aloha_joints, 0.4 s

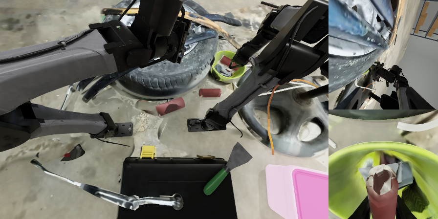R joints -33 109 84 -61 -5 95, 319 -427 84, 10 5 -99, -78 63 -5, 35. L joints -57 75 65 -16 -10 -108, 258 -96 293, 63 -64 -44, 45 -16 88, 69. Camera -77 6 568, 30 -6 -95, -7 -100 4
[-0.996, 1.312, 1.143, -0.281, -0.181, -1.877, 0.75, -0.576, 1.907, 1.475, -1.069, -0.083, 1.664, 0.38]

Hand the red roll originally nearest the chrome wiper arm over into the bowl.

[-0.996, 1.312, 1.143, -0.281, -0.181, -1.877, 0.76, -0.582, 1.944, 1.420, -0.990, -0.070, 1.667, 0.76]
